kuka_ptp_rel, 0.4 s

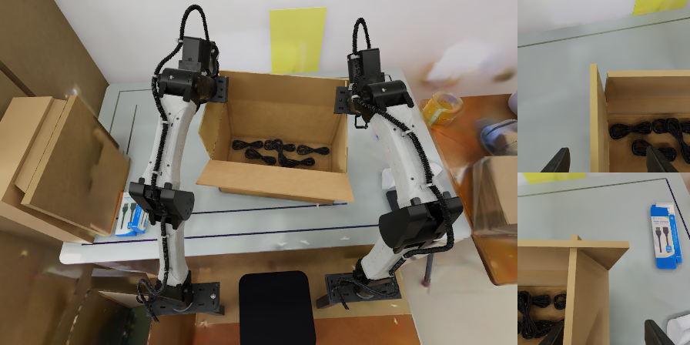R joints 7 99 111 -61 14 12, 444 -249 303, 65 -17 -74, -19 -98 6, 55. L joints -15 124 147 -70 -2 -3, 519 128 306, 67 -15 -73, -20 -98 1, 56. Camera -86 26 895, 48 -1 -88, -6 -100 -2

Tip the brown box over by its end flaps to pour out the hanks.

R: PTP_REL {A1 0.01, A2 -0.38, A3 -0.52, A4 0.23, A5 -0.04, A6 0.01}
R: GRIP(0.0)
L: PTP_REL {A1 0.15, A2 -0.15, A3 -0.22, A4 0.18, A5 0.09, A6 -0.12}
L: GRIP(0.0)
